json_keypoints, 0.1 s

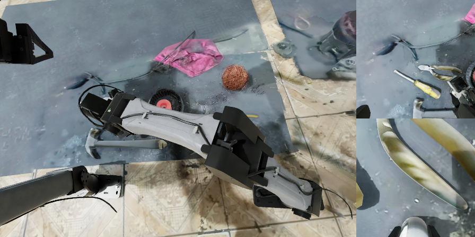R 217 194 20, 28 18 -94, 55 -83 1, 27. L 275 351 305, 47 -1 -88, 1 -100 2, 92. Camera 41 2 569, 34 6 -94, 5 -100 -4
{"right": {"points": [183.1, 172.9, 133.6, 203.6, 214.1, 20.3, 229.8, 174.5, 20.6]}, "left": {"points": [218.2, 352.5, 411.0, 275.6, 295.1, 306.4, 274.8, 407.0, 304.4]}}

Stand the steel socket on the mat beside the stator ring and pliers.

{"right": {"points": [183.4, 173.7, 134.6, 205.5, 213.0, 21.6, 228.2, 179.3, 21.6]}, "left": {"points": [218.0, 352.5, 411.2, 275.5, 295.1, 306.6, 274.7, 407.0, 304.7]}}
